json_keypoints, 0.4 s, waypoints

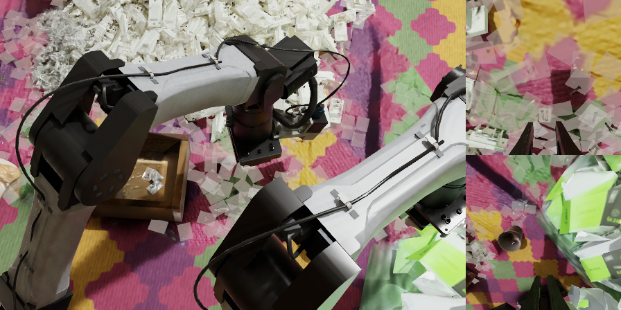R 245 -313 182, -2 2 -100, -57 -82 0, 9. L 350 -80 36, 3 -2 -100, -87 -50 -2, 25. Camera -86 -175 870, 45 13 -88, 28 -96 0
{"right": {"points": [247.1, -314.4, 301.6, 253.3, -300.8, 181.7, 236.7, -324.4, 181.6]}, "left": {"points": [346.2, -77.8, 155.9, 330.9, -91.4, 35.6, 369.7, -69.0, 36.5]}}

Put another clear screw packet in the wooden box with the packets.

{"right": {"points": [247.1, -314.4, 301.6, 253.4, -301.0, 181.7, 237.0, -324.3, 181.6]}, "left": {"points": [347.9, -76.4, 131.9, 326.0, -86.1, 12.1, 365.9, -63.8, 11.7]}}
